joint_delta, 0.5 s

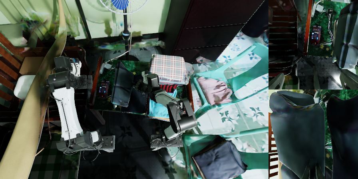R joints 17 90 41 14 -33 50, 359 -14 713, 50 73 -47, 0 -55 -84, 10. L joints 14 76 97 -84 7 11, 274 264 904, 47 -2 -88, 0 -100 2, 95. Camera -120 2 1573, 46 -2 -89, -3 -100 1

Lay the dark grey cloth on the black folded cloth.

R408547441510424352490
